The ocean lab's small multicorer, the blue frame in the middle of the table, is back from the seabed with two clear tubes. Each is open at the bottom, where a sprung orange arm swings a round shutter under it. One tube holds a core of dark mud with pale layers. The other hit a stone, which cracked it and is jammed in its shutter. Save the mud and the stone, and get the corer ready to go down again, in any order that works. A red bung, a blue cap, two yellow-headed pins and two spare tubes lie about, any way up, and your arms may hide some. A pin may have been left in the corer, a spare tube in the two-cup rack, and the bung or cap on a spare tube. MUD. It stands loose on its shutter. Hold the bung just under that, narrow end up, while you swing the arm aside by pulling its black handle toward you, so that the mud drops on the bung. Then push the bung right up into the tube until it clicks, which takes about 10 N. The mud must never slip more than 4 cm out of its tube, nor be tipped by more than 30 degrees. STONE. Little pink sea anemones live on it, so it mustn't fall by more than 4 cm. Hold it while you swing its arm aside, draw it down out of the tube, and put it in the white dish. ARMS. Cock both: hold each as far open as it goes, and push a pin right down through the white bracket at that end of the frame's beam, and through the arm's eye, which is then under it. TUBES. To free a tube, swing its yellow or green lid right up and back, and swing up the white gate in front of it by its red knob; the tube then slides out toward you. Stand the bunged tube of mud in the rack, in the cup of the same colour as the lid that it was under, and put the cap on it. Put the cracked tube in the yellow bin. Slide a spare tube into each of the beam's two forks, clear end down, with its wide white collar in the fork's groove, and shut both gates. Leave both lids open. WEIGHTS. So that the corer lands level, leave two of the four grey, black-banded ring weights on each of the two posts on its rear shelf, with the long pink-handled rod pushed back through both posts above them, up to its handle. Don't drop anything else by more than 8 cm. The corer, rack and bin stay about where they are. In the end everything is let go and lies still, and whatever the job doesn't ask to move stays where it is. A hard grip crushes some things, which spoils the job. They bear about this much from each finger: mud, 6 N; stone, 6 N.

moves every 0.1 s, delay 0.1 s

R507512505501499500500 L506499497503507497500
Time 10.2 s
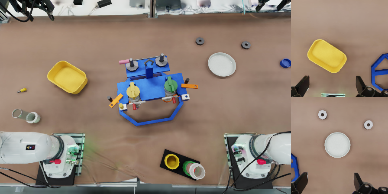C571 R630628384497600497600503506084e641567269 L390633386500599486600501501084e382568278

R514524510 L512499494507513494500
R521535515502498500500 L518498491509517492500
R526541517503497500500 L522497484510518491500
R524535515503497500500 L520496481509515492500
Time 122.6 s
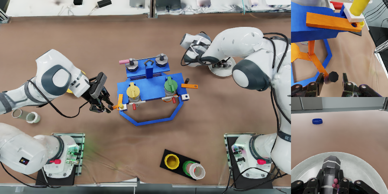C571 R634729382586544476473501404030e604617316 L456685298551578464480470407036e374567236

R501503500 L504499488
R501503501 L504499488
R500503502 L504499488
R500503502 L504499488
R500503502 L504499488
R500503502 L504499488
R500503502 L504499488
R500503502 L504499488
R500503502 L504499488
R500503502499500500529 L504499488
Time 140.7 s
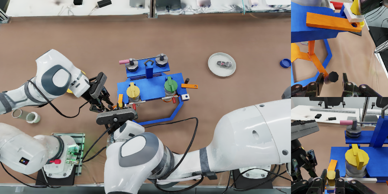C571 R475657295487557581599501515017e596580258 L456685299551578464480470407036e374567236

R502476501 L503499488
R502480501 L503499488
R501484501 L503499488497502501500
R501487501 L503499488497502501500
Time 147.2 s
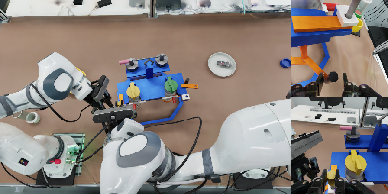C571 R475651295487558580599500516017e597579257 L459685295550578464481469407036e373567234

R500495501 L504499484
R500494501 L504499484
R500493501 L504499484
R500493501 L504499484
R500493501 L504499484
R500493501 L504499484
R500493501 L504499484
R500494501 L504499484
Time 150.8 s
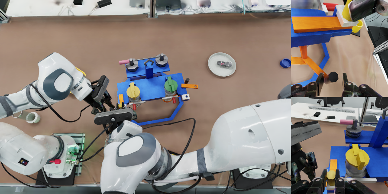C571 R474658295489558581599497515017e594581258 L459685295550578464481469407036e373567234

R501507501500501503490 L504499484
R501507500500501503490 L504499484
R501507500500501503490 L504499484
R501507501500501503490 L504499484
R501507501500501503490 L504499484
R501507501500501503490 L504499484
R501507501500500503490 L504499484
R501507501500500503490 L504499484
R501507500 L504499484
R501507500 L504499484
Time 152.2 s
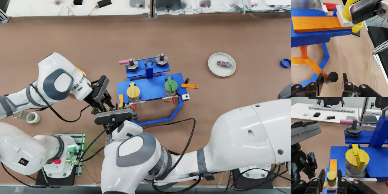C571 R475658295489558581599498515036e594581258 L459685295551578464481469407036e373567234

R499505499 L487480516
R499504499 L483475519
R499503499 L480474520
R499503499 L478475523
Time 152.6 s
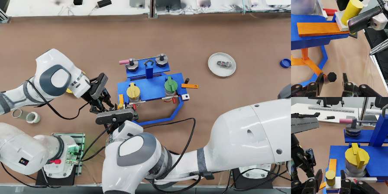C571 R475659295489558581599498515036e594581258 L457681295551576460478466409036e372568233

R500492493 L478477525503499501500
R501482487 L478479527504498502500
R503473483 L481485526504498502500
R504466481 L484490524503498502500
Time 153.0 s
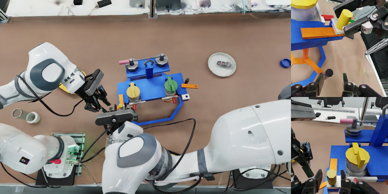C571 R474657294487557581599500516036e595580257 L454675296551575459478466409036e371568231

R508465484 L487494522503499502500
R510467486499500499500 L488497522503499502500
R515472494499498498500 L488497522503499503500
R520476500498497497500 L488497523503499503500
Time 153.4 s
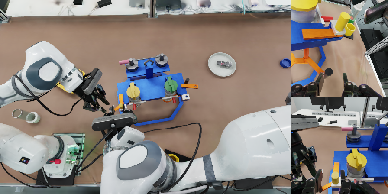C571 R474647290485555582599502517036e598578256 L454674296552575459477466409036e371569230

R526481504497498497500 L488497523503499503500
R531485506497498497500 L488497523503498502500
R535490506496499497500 L488497523503498502500
R537494504496500497500 L488497523503498502500
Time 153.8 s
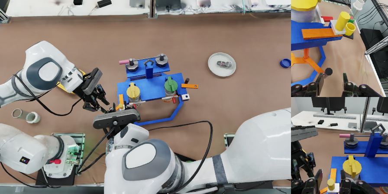C571 R478641292484555582598501518036e603575255 L454674296551575459477466409036e371569230

R536502502495501497500 L489497522503498502500
R534507499494502498500 L489497522503498502500
R528514498493502498500 L490498520503499502500
R523517499492502498500 L492498517502499502500
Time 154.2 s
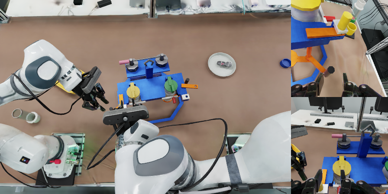C571 R486642293486557581599500516036e609572254 L453674298552576460478466408036e371569230

R517514499493502498500 L493499515502499502500e509498503
R513512502495501499500 L493499515e509498503
R510510503496501499500 L493499515
R509509503496501500500 L494499514
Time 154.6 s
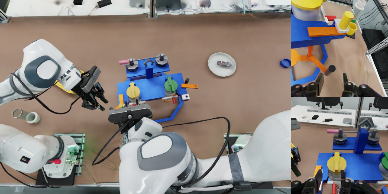C571 R488645294488559580599499516036e610572254 L452674299552576460479466408036e371569229

R508508504496501500500 L495499513
R506508504496501500500 L496500511
R506508505496501500500 L497500507
R505508505497501500500 L499501504
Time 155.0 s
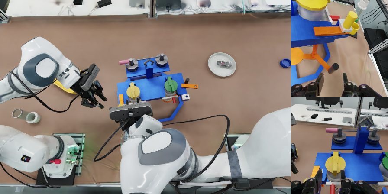C571 R488647296488559580599499515036e610572255 L451673302551577462480468407036e372569229

R505507502497501500500 L499502502
R504505500497500500500 L499503502
R503504498497500501500 L499503502
R503503498497500501500 L500503502
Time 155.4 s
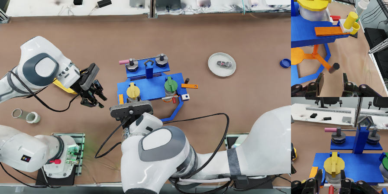C571 R489648297488560579599499515036e610572255 L451673302551577462480468407036e372569229

R504503499 L500503502
R504503499 L500503502
R505503499 L500503502
R505502499 L500503502
R504502499 L500503502
R504502499 L500502502
R504502499 L500502502
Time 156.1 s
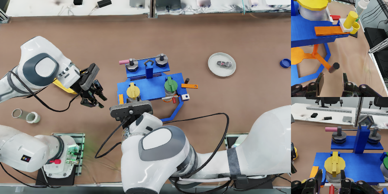C571 R488648297488560579599499516036e610572255 L451673302551577462480468407036e372569229

R504502499 L500502502
R504502498
R505502498
R505501498
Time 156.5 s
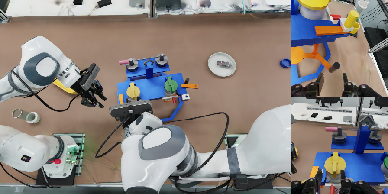C571 R488649298488560579599500516036e610572255 L451674302550577462480467408036e373568230

R505501497
R505500497
R505500497
R505500497
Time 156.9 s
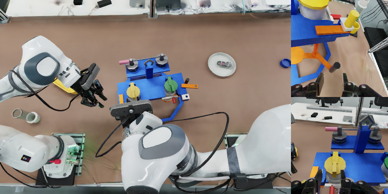C571 R488649298488560579599500516036e610572255 L451674302550577462480467408036e373568230

R505500497
R504506504
R503511511
R501515517
R499517520
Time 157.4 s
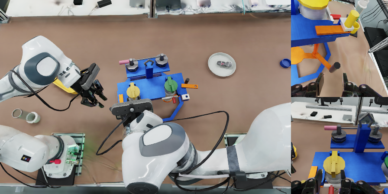C571 R489651300488562578599500515036e610572256 L451674302550577462480467408036e373568230

R497516519
R495514516
R493510511
R492506506
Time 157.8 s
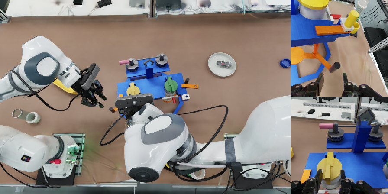C571 R490655304489563577599500514036e610572257 L451674302550577462480468408036e373568230

R492504504502499500464
R492502503503499500464
R492502503503499500465
R496502504503500499481
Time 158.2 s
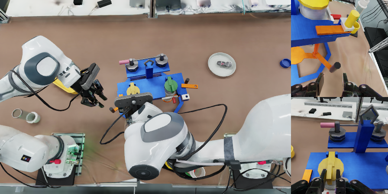C571 R488655304486563576599502516010e610572257 L451674302550577462480468408036e373568230

R502502505503502498490
R502501505503502498490
R502502505503502498490
R502502505503502498490
R502501505503502498490
R502502505503502498490
R502502505503502498490
R501497507499502498490
R501492509495502497490
R500486512490502496490
R500481515486501495490
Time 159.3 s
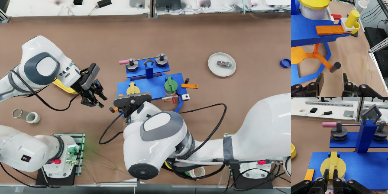C571 R488655304487567573599502516010e610572258 L451674302551577462480468408036e373568230

R499478520484500495490
R498476524484500496490
R497475529485500496490
R497475534485500496490
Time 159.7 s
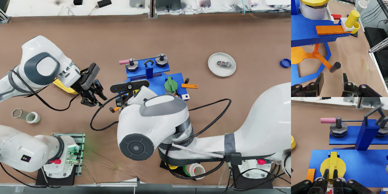C571 R488651306490581558599502515010e611572260 L451674302551577462480468408036e373568230

R496477539485500495490
R495481541485500495490
R496488541484500494490
R496495540484499493490
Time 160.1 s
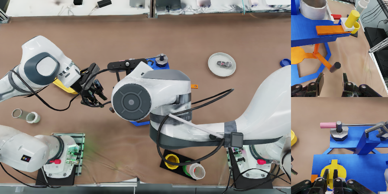C571 R487645312490590542599504515010e611573263 L451674302551577462480468408036e373568230

R495499543484499493490
R495502546484499493490
R495507545485499493490
R496512542486499493490
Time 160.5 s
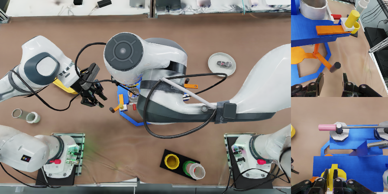C571 R486643318493596526599504514010e606576269 L451674302551577462480468408036e373568230

R497513534489499494490
R498516528490499494490
R499517523491499494490
R500517519492498494490
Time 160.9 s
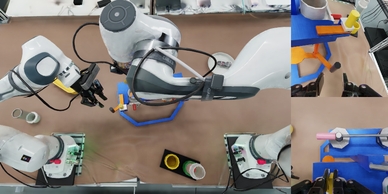C571 R485644325494598517599503513010e602580275 L451674302551577462480468408036e373568230

R500518517492498495490
R500518516491498495490
R500518514492498495490
R501518513492498495490
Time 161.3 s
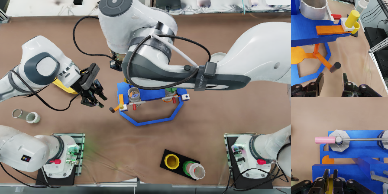C571 R484645328495599510599503513010e599583279 L451674302551577462480468408036e373568230

R501518513492498495490
R501517511493498495490
R501516509495497496490
R502515507496497496490
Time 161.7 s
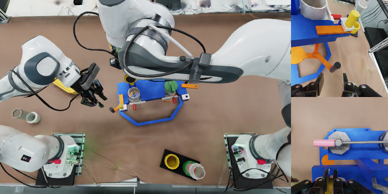C571 R484647330497600506599503513010e597586281 L451674302551577462480468408036e373568230

R502513505497497496490
R502513504497498496490
R502512504498498497490
R502512504498498497490
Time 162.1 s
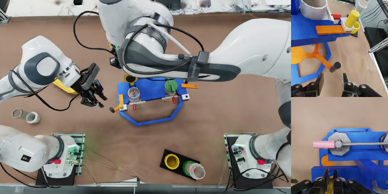C571 R484647330497600505599502513010e596587282 L451674302551577462480468408036e373568230

R502512504498498497490
R502512504498498497490
R502512504498498497490
R502512504498498497490
R502512503498498497490
R502511503498498497490
R503510501498499497490
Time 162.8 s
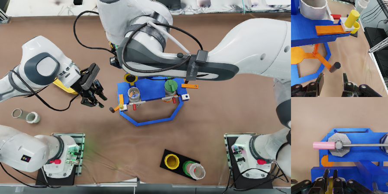C571 R484647331497600504599502514010e596588282 L451674302551577462480468408036e373568230

R503510501499499497490
R502510501
R502510501
R502510502
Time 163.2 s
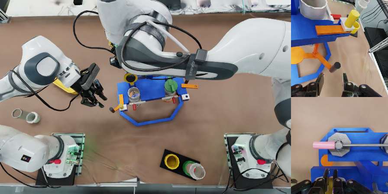C571 R484647331498600504599502514010e595588283 L451674302551577462480468408036e373568230

R502510502
R502510502
R502510502
R502510502
R502510502
R502510502500499498520
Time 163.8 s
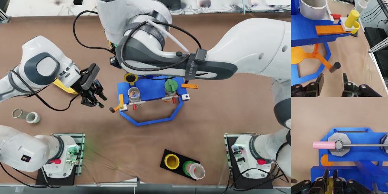C571 R484647331498600504599502515010e595589283 L451674302551577462480468408036e373568230

R502510502500499498520
R502510502500499498520
R501508501500500499511
hold
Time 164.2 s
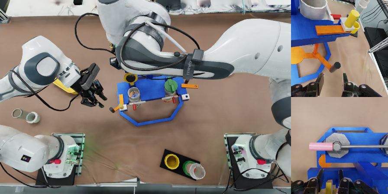C571 R485651332500600502599499515030e594589284 L451674302551577462480468408036e373568230

R499494498
R498492498
R498492498
R498492498
R498492498
R498492498
R499479495
R500468492
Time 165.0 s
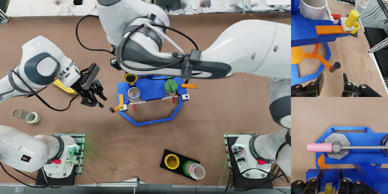C571 R485651332500600502599500515030e594590284 L451674302551577462480468408036e373568230

R502462487502500501500
R504461484503500500500
R505467480505500500500
R506473478506501499500
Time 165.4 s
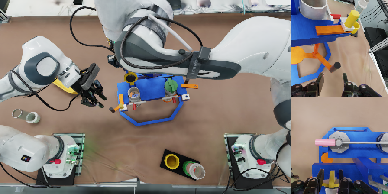C571 R484640328498600504599501516030e595588281 L451674302551577462480468408036e373568230

R508478474509502499500
R511482471512504498500
R514484465515504498500
R515484461518503498500
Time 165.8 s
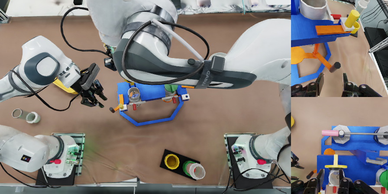C571 R484634319498599511599500516030e597583276 L451674302551577462480468408036e373568230

R514489471515503499500
R516491470516502498500
R517493469517501498500
R515495475515501498500
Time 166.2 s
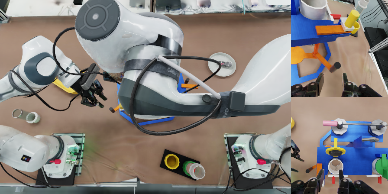C571 R486630308500597524599496516030e602578268 L451674302551577462480468408036e373568230

R514498470517499497500
R515500468518498496500
R515506466520497494500
R516510465521496492500
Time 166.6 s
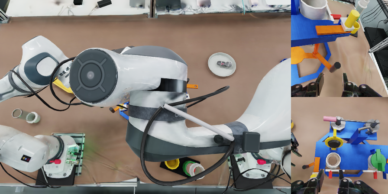C571 R488629298503593538598489519030e604575262 L451674302551577462480468408036e373568230

R516516469522495491500
R514520473522494491500
R511526479522493491500
R509530482523492491500
